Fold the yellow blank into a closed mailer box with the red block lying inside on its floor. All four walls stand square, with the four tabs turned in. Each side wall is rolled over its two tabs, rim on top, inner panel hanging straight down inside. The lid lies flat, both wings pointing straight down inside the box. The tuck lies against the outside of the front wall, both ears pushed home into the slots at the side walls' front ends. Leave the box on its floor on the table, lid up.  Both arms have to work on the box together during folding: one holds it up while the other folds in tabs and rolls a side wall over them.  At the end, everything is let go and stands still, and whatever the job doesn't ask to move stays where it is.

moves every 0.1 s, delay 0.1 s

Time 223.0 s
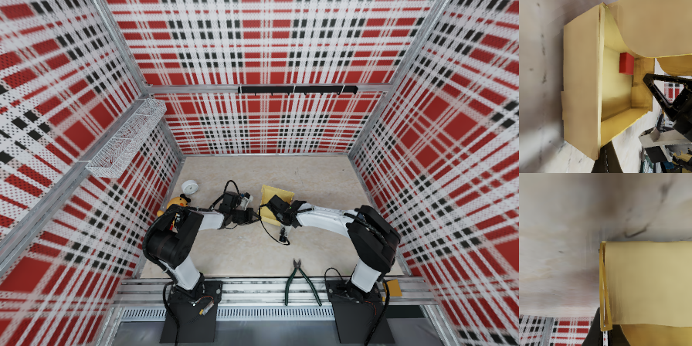C550 R534692342518586549405502532006 L500691336583554515556419482000

R500503499500500500523 L472487488
R500497496500500500524 L469476500500501501500
R500491493500500500509 L472472508499503501500
R500490493500500500505 L482478507498504502500
R499480488 L483475510497505502500
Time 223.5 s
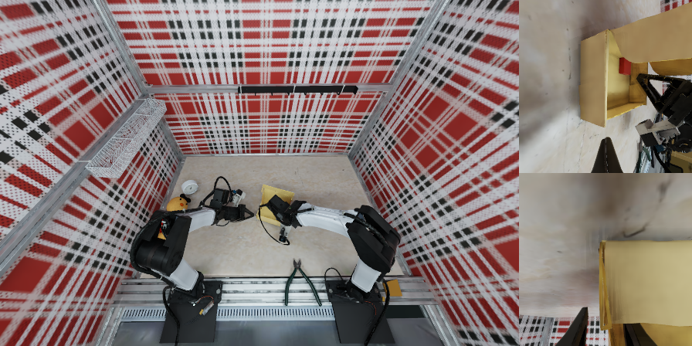C550 R534692342518586548405502532035 L490685340582554517557420481000

R495469484 L482476509494506503500
R493459481501501502505 L482469516493506503500
R493454481502501502505 L485469517492506503500
R497456474502502501508 L493471512490507504500
R501459466501502500506 L499471509488507504500
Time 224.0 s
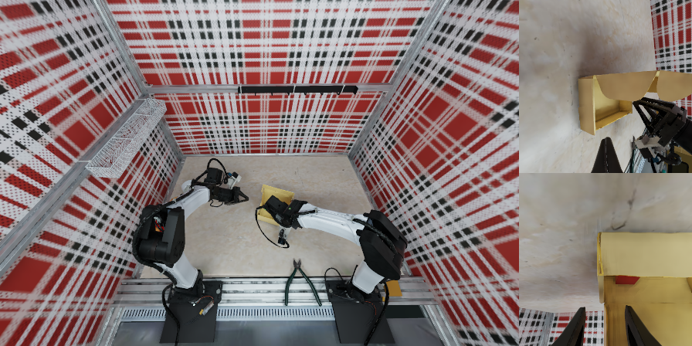C550 R531683336516586549405501530041 L484670353581557515558422477000

R502460461500502499509 L507470508488507504500
R503459461500503499506 L514470507488506504500
R505468474504520509500 L521475503488505504500
R509480485507537519500 L528479499488505504500
R511488493507539519500 L522490494488503504500
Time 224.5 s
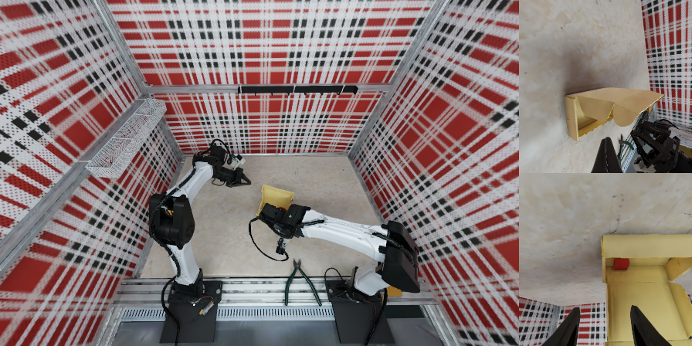C550 R528671324516586549407497536050 L489654364581559507558423474000

R508490496509545524500 L523492496489502505500
R505490497511550528500 L525492498489501506500
R503490498510544526500 L523493499491501505500
R502490499511549529500 L528501492490502506500
R502490499513555533500 L530509485489502508500
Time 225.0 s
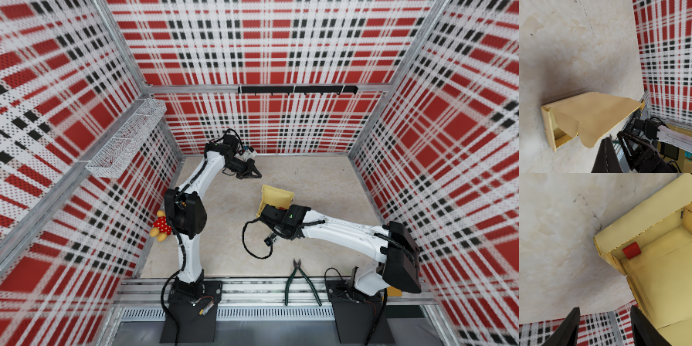C550 R530671324519586547442471576050 L501647367580560499558423473000

R502490499514563537500 L532513485489502509500
R501490499515567540500 L532514484490502508500
R501490499516569541500 L521512488491501507500
R500490499516570542500 L512510492493499507500
R500490499516570542500 L504508495494498506500
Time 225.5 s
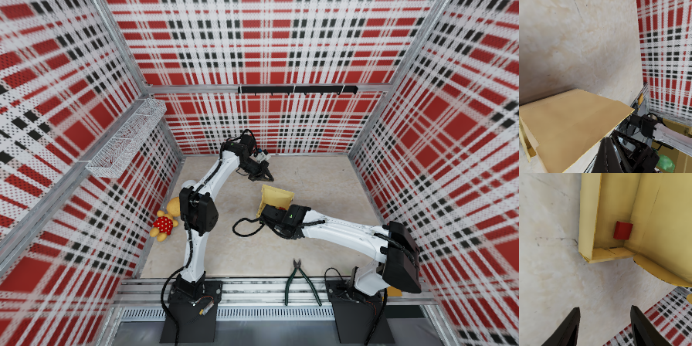C550 R531671323519586547522450584050 L514648363577563490560424475000

R500490499516571542500 L499508496495498505500
R500490499516571542500 L499508495495498504500
R499490499516571542500 L499507495496498504500
R499490500517571542500 L499508496496498504500
R498490500517571543500 L499508496496499504500
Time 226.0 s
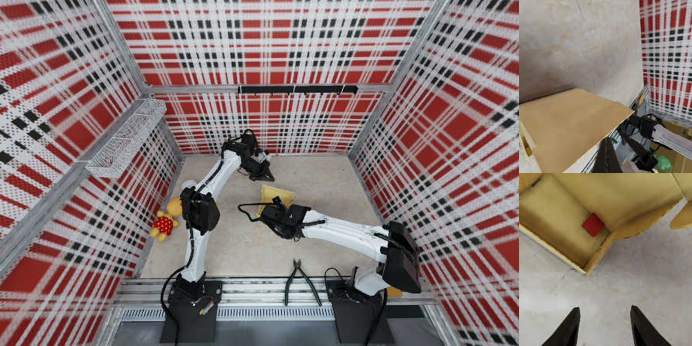C550 R532671323519586547591467524050 L514648363576564490561424477000

R488499494517549531500 L499507496497499504500
R478508487517528519500 L499507496497499504500
R472514484517511509500 L500507496497499504500
R477519486515505503500 L500507496497499503500
R484516492514503501500 L500507496497499503500
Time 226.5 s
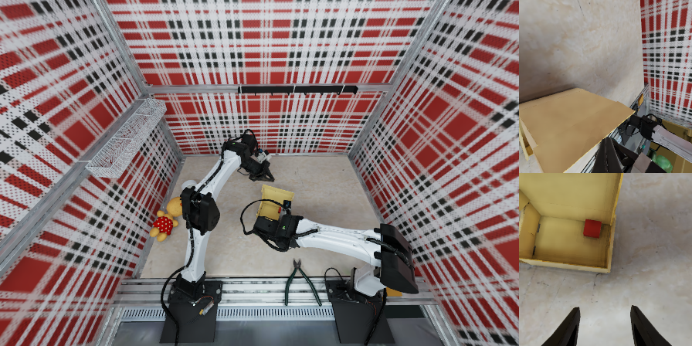C550 R524674318516583553598494479050 L514649363576565490561425477000

R491506499512503502500 L500507496497499503500
R492503500511502502500 L500507496497499503500
R493503500510501501500 L500507496497499503500
R493505498510500500500 L500507496497499503500
R495506497508500499500 L499506496497500503500
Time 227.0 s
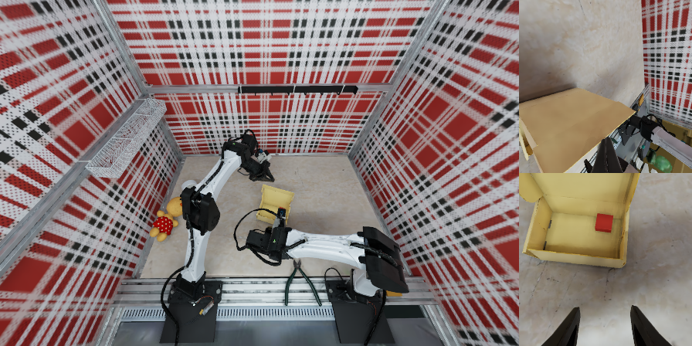C550 R519679315515577562598498479050 L514649363575565490562425478000

R496504498508500499500 L499504497
R498502499507500500500 L499503498
R498502499507500500500 L499502499
R498503498507500500500
R498503499507500499500
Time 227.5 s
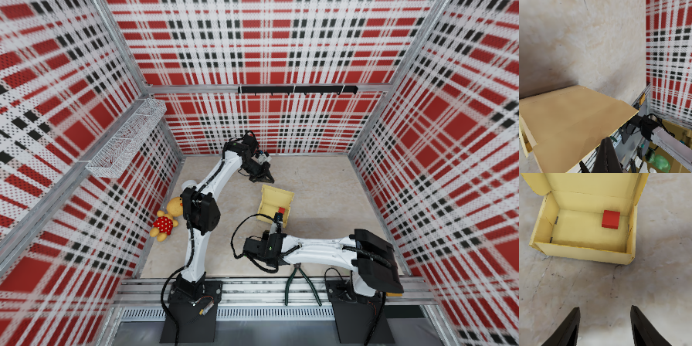C550 R516681314514575565598499480050 L514650362574566489563426479000

R500502499506500499500
R502500501505500499500
R503498502504501499500
R503498501504501499500
R503498501504501499500
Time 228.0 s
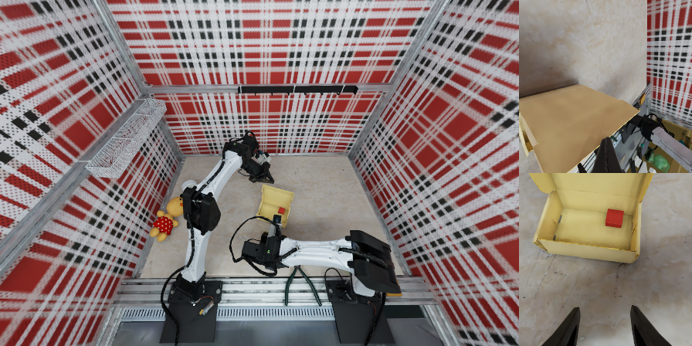C550 R515682313514573566598499481050 L514651362574567488564426480000

R503498501504501499500
R503498501504500499500
R503498501503500499500
R503498501503500499500
R503498501503500498500
R504498501503500498500
R504498501503500498500
R504498501503500499500
R504498501503500498500
R504498501503500498500
R504498501503500498500
R504498501503500498500
R504498501503500498500
R504498500503500499500
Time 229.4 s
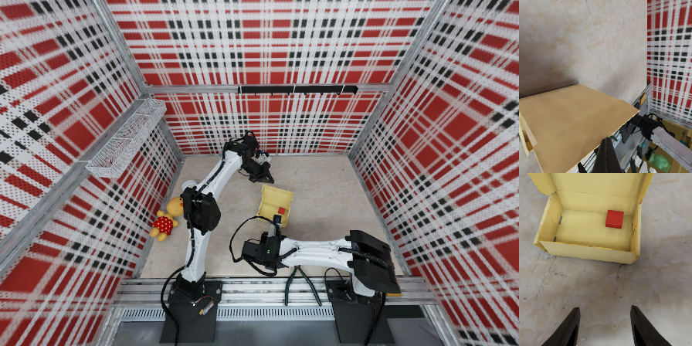C550 R515682313514573567598500480050 L514650362574567488564426479000

R503499500
R502499499
hold
hold
hold
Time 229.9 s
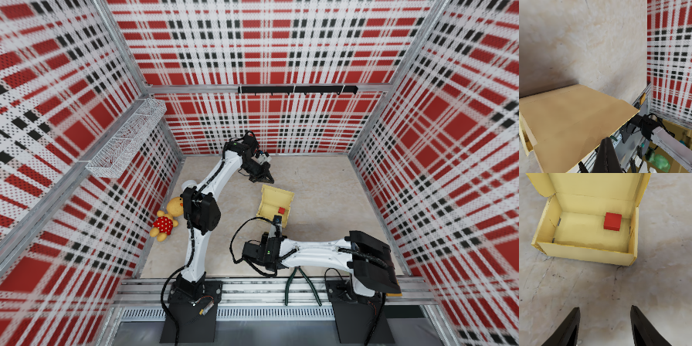C550 R516682313514571568598499481050 L514650362574567488564426479000

R500499500497484484500
R500499500494467468500
R500499500491453454495
R500499500490446447495
R500499500489442443493
R500499500488440441500
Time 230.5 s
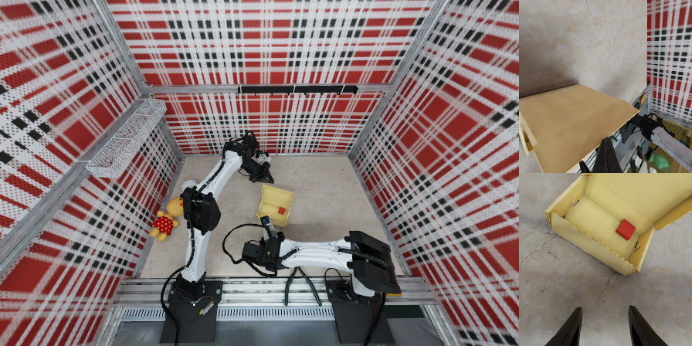C550 R516681314515571569589460522045 L514650362574567488564426479000

R501500500488439440495
R501500499488439440500
R501498504485456460500
R500495508481475481500
R499494511478490497500
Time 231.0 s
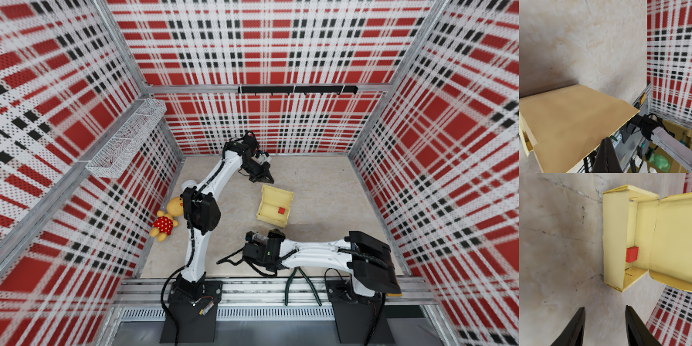C550 R517682314516572568519430569040 L514650362574567488564426479000

R497490513476498508500
R493490510476499514500
R491490507476499518500
R490492507476499521500
R488492507477498523500
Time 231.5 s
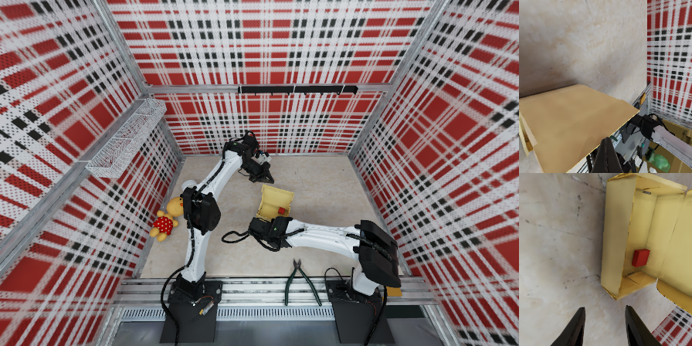C550 R520682321514587548522450584040 L514650362574567488564426479000

R484493509480497526500
R481492509482496528500
R481494509484495528500
R482496507487494527500
R483496504489494524500
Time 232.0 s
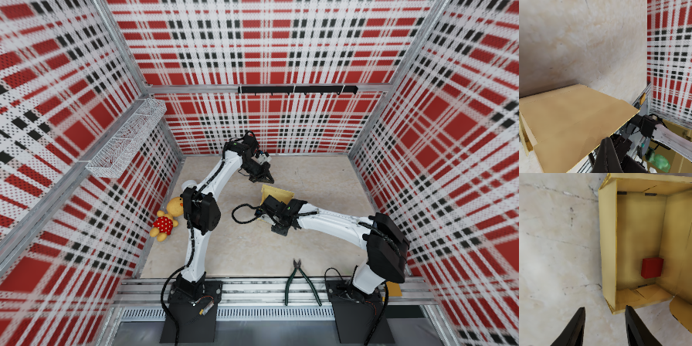C550 R521683327495596528534476591040 L514650362574567488564426479000

R482494503492494523500
R481492504494494522500
R482491505496494522500
R483489505497494519500
R484488505498495517500
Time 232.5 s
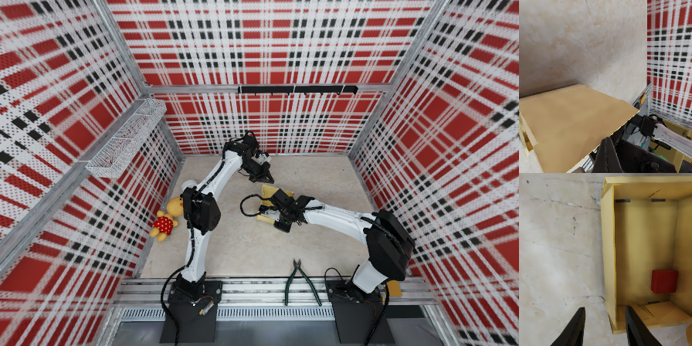C550 R521687329480596518536490593040 L514650362574567488564426479000

R483486505499495517500
R485487503499495514500
R487487501500496512500
R487485501500496511500
R488486501500496510500
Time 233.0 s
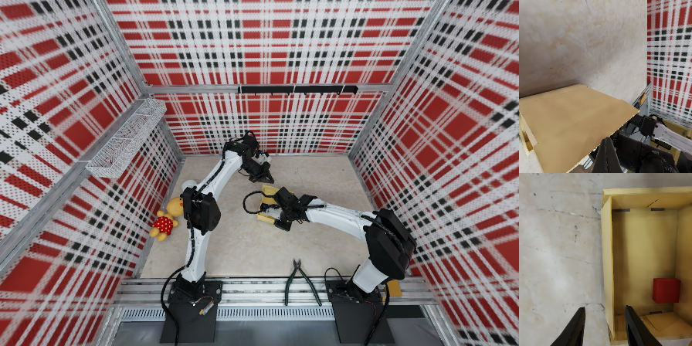C550 R520687330473595516536495593040 L514650362574567488564426479000

R488486501500496510500
R489486501501497509500
R489486501501497509500
R490486501501497509500
R490486501501497509500
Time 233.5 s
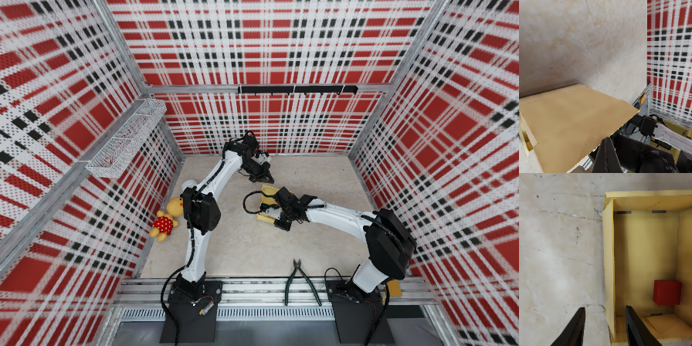C550 R519687330472595515535495594040 L514650362574567488564426479000

R490486501501497509500
R490486501501497509500
R490486501501497509500
R490486501500497509500
R489485501500497508500
R489485501500497509500
R489485501501497509500
R489485501501497508500
R489485501501497509500
R489485501501497509500
R490485502500497508500
R490485501500497508500
R489485501501497508500
R489485501501497509500
R489485502501497509500
R490485502501497509500
R487491503501497509500
R485497505501497509500
R483502506500497508500
R483506506500497508500
R484509505499497507500
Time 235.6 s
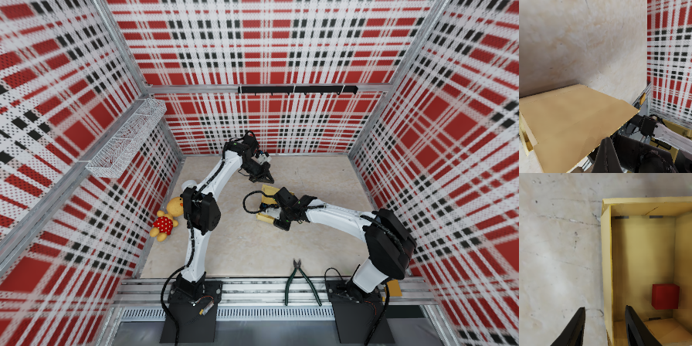C550 R518689331470594517535494594040 L514650362574567488564426479000

R486504503499497507500
R486502503499497507500
R486503503499497507500
R486505503498497507500
R487504502498497506500
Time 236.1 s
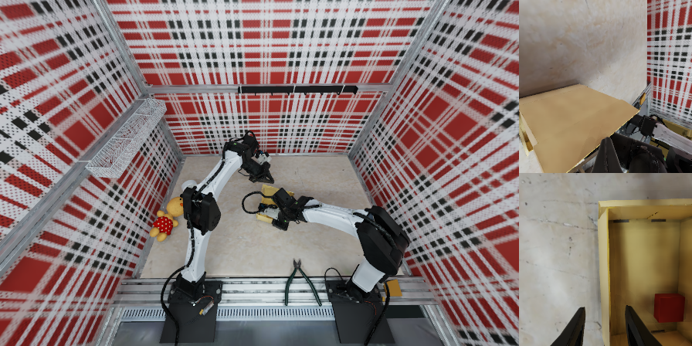C550 R517691332470594517535494593040 L514650362574567488564426479000

R487503502498497507500
R487501502499497507500
R487499502499497507500
R488498500499497507500
R489498500498497506500
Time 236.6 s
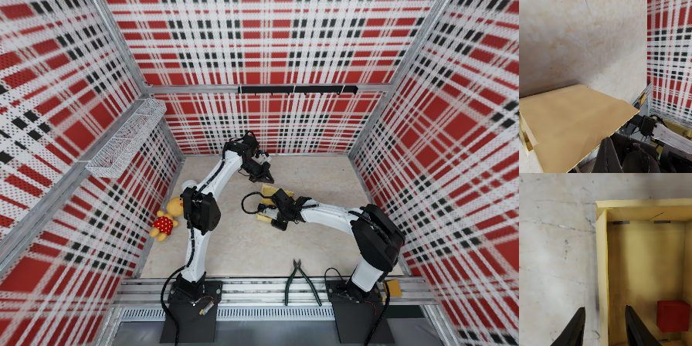C550 R516693333470594517535494593040 L514650362574567488564426479000

R490498500498497506500
R490498499498497506500
R490497499498497506500
R490497500498497506500
R490497500498497506500
R490497499498497506500
R490497499498497506500
R490497500498497506500
R490497500498497506500
R490497500498497506500
R490497499498497506500
R490497499498497506500
R490497500499497506500
R491497500499497506500
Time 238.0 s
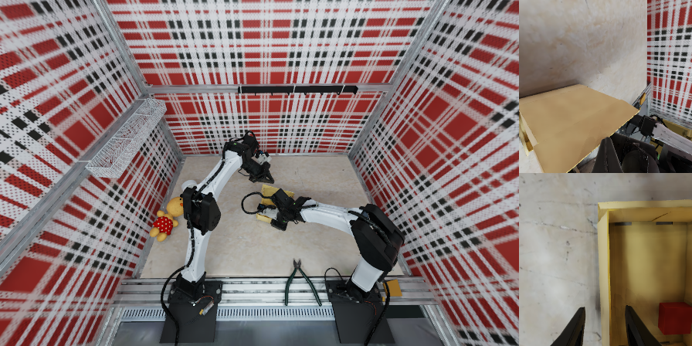C550 R516693333469594517535495594040 L514650362574567488564426479000

R491497500499497505500
R492498499499498505500
R492498499499498505500
R492498500499498505500
R493498499499498505500
R493498499498498504500
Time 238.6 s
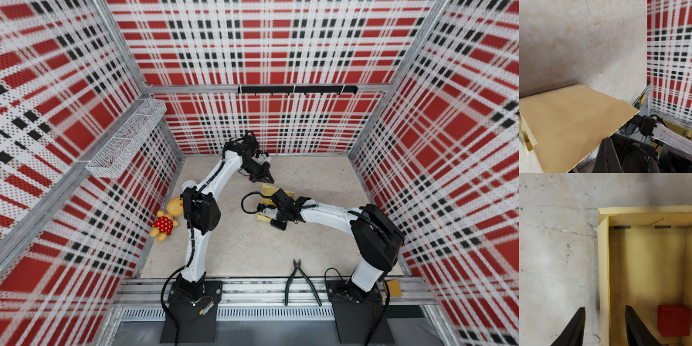C550 R515693333468593517534495594040 L514650362574567488564426479000

R493498499498498504500
R493498499498498504500
R493498499498498504500
R493498499498498504500
R494497499499498504495
R494497500500498503495
R495496501501499503490
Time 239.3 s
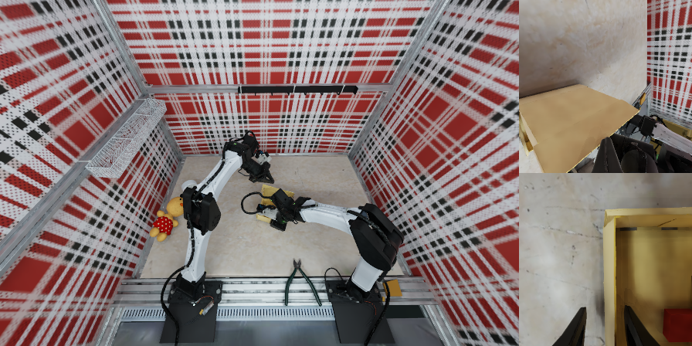C550 R514694332466593514533498594036 L514650362574567488564426479000

R497497502501499502490
R497497502501499502490
R498497502501499502491
R498497502501500501494
R498497502
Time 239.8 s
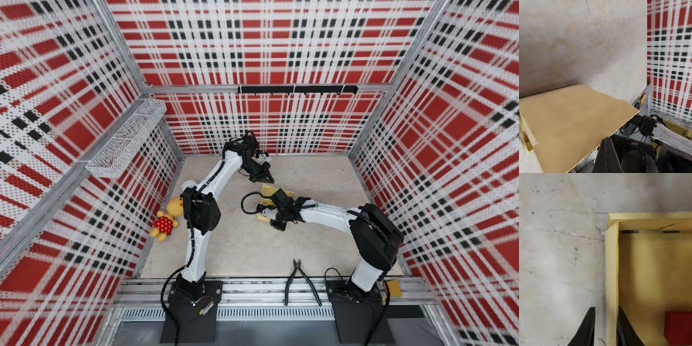C550 R514694332465593514533498595020 L514650362574567488564426479000

R498497502
R498497502
R499497503
R499497503501500501495
R499497503501500501495
R498497502501500501492
R498497502501500501493
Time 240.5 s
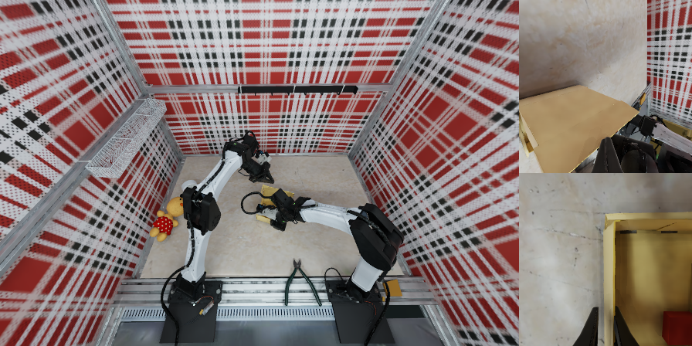C550 R514694332465593514532498595014 L514650362574567488564426479000

R498497502501500501494
R498497502501500501495
R499497502
R499498502
R499498502
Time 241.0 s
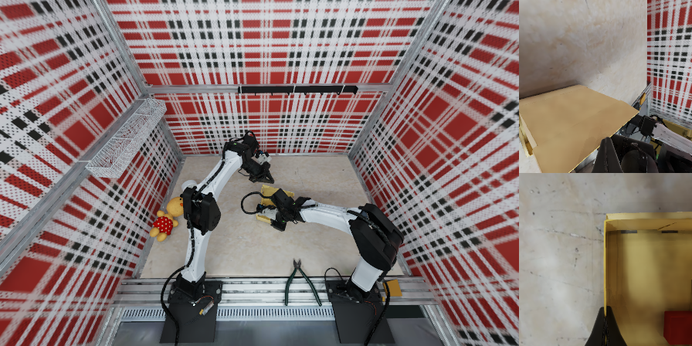C550 R513693332465593514532498595002 L514650362574567488564426479000

R499498502
R499498502
R499498502
R499498502
R499498502
R499498502
R500498501
R500498501
R500498501
R500498501
R500498501
R500498501
R500498501
R500498501
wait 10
R499499501500500500535
R499499500500500500535
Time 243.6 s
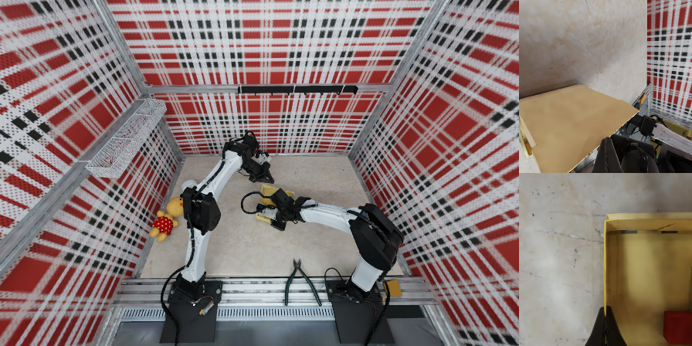C550 R513693332464592515532498595015 L514650362574567488564426479000

R500500500500500500521
R501501499
R501502498
R501502498
R503497497
R505492496
R509482493
R513474491
